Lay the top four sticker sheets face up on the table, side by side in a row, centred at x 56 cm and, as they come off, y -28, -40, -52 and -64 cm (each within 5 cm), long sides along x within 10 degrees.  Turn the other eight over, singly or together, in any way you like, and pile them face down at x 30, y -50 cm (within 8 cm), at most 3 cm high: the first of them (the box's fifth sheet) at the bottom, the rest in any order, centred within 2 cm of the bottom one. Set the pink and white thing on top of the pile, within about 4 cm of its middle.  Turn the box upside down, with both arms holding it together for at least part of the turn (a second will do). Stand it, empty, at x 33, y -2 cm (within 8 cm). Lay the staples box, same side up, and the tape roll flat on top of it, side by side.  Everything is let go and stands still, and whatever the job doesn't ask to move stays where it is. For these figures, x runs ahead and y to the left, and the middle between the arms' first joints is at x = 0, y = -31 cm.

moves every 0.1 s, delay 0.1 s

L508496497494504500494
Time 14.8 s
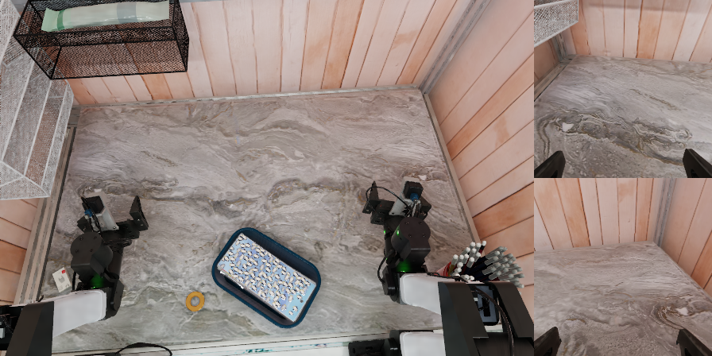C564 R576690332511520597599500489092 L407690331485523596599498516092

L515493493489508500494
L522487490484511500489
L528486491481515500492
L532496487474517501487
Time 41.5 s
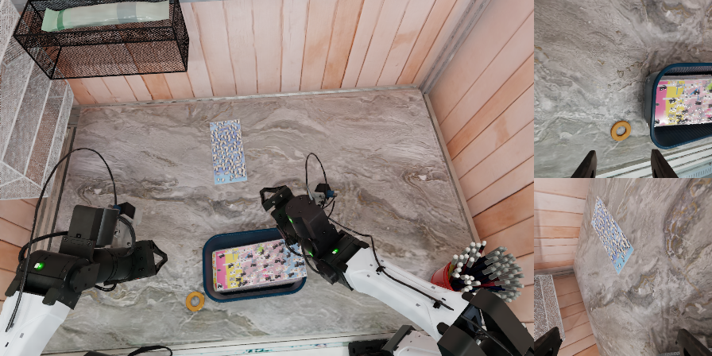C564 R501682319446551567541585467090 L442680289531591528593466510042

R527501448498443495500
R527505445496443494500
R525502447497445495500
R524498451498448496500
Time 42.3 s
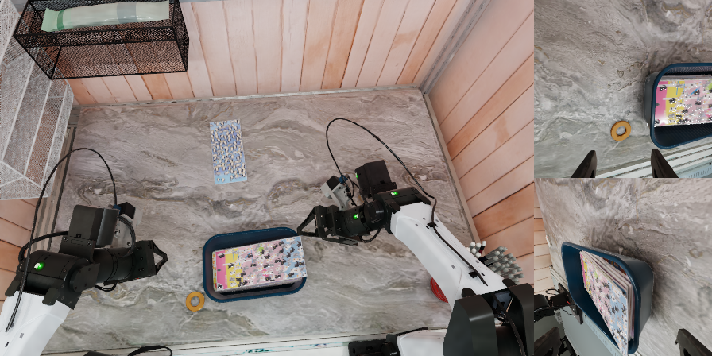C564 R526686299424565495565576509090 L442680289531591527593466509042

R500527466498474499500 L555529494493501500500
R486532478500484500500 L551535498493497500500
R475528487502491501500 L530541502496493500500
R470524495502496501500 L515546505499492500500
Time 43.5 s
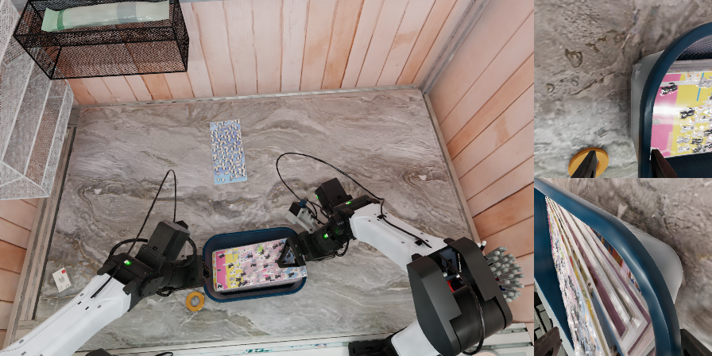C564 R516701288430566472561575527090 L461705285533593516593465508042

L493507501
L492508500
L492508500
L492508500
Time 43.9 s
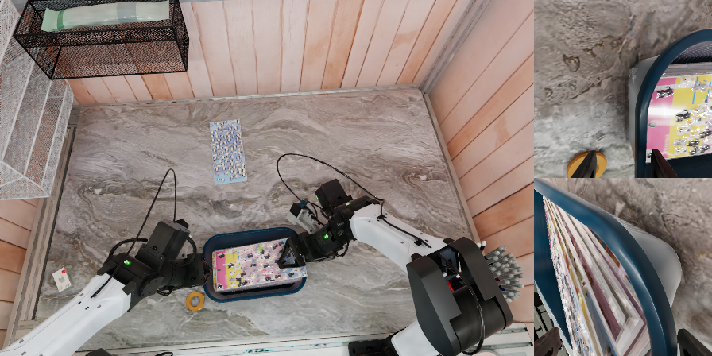C564 R516702288431566472561575526090 L461705286534593517593464508042

R499498501 L492508500
R499498501 L492508500
L492508500
L493507499
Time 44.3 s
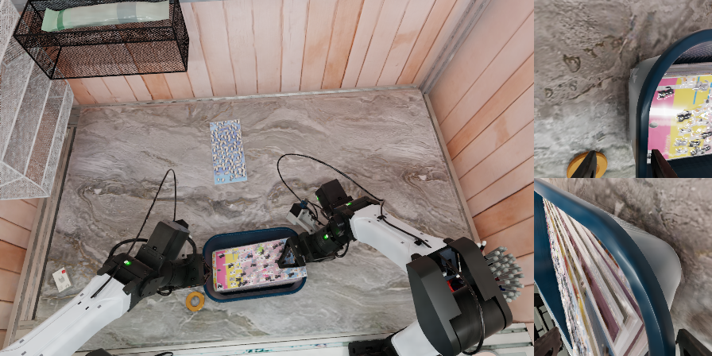C564 R516702288430566472561575525090 L461705286534593517593465508042

L495504500
L498502501
L498502500
L498502500
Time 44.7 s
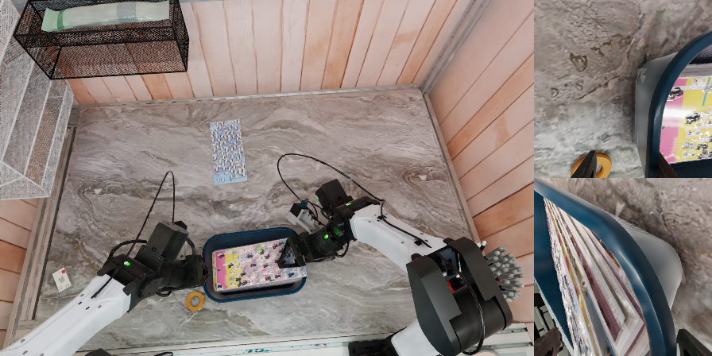C564 R515702288430566472561575525090 L460707286533593517593465509042

L498502500
L498502500
L498502500
L498501500
L498501499
L498501499
L498501499
L498501499
L498501499
R498503500502499497490 L498501499
R497506499502499495490 L498501499
R498506500502499495494 L498501499
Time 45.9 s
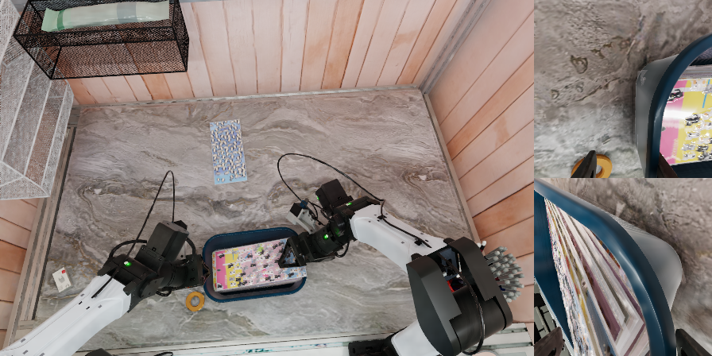C564 R515702288430566473561575525084 L460707286533593518593465509042

R499505500502499495500 L498501499
R506504501502500497500 L498501499
R512503502 L499501498
R517502502501499499500
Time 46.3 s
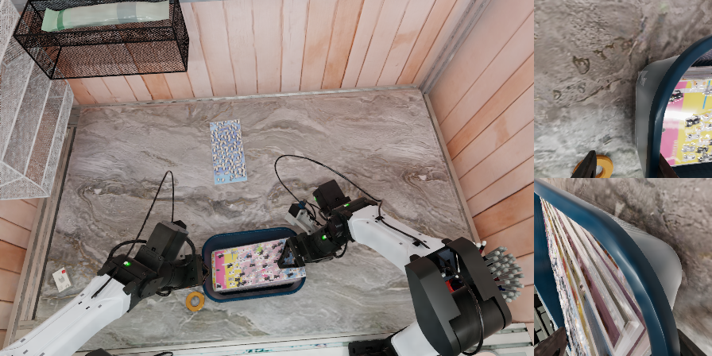C564 R515702288431567473562574525081 L459707286532593518593466509042

R521501500
R522500498500499500500
R521500496499498500500
R522499495499498500500
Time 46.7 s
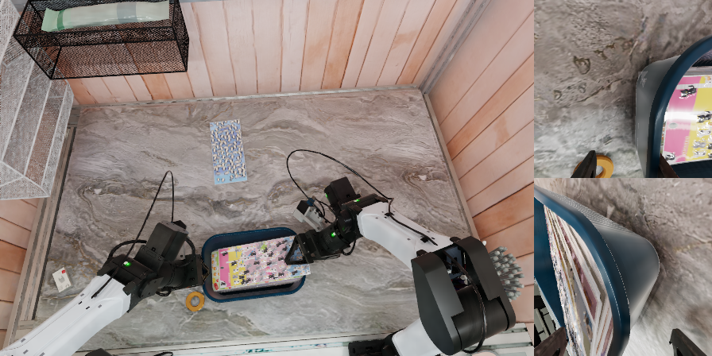C564 R520702290429565474560576524081 L459707286532593518594466509042

R521498494499498500500
R520498494499499501500
R520497494499499501500
R514498494
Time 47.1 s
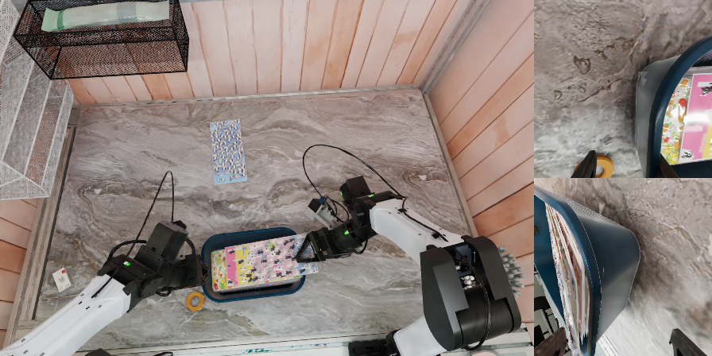C564 R526701290426563475559578522081 L459707286532593518594466509042

R508499493
R505495493499497500510
R506490494499497499510
R503486496498503507495
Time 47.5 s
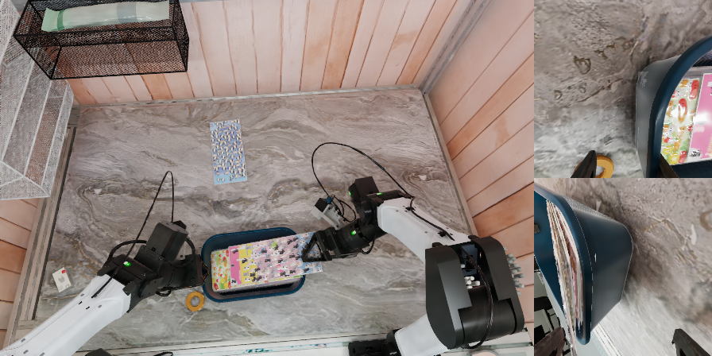C564 R529700290426562475558578522087 L459707286532593518594466509042

R499482499498509516490
R494480499497514523483
R490480498497516527488
R487479502497517528483
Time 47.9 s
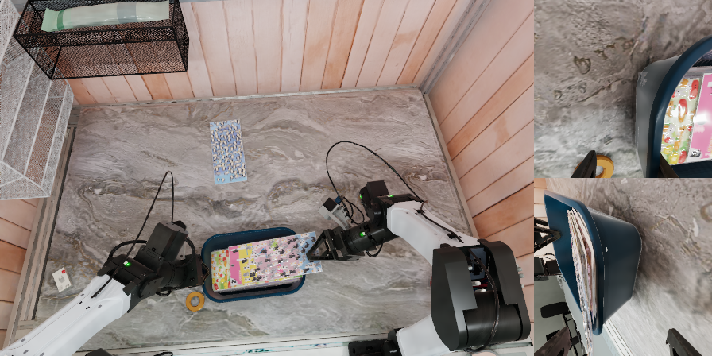C564 R529697289416551481549586513072 L459707286532593518594466509042

R487477506498518529488
R490482508500513522474
R493488508501508514480
R496492509502503508489
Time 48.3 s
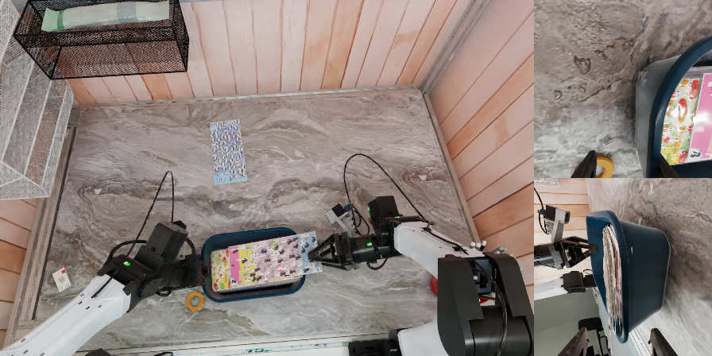C564 R526693289405530494530596501044 L459707286532593518594466509042

R498495505502502504500
R499497501
R499498500
R499498499
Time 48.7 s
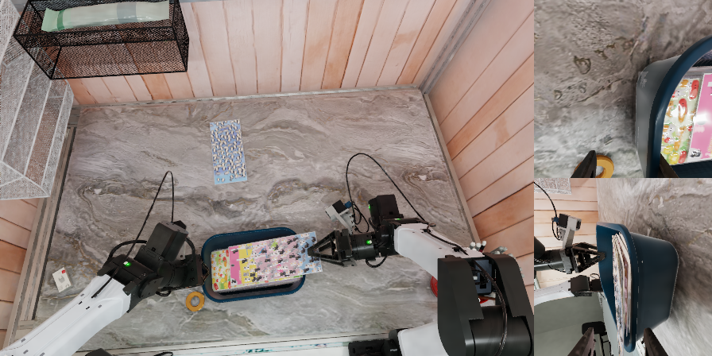C564 R525692291403526497526597502038 L459707286532593518594466509042

R499498499
R499498498
R499498498
R499498498
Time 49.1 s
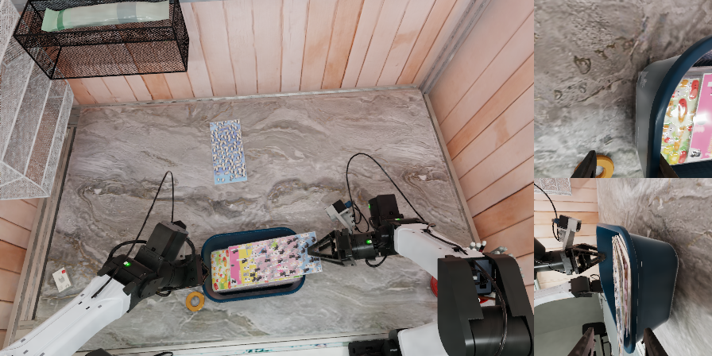C564 R525692291403526497526597502038 L459707286532593518594466509042

R499498497
R499498497
R499498498
R499498499
hold
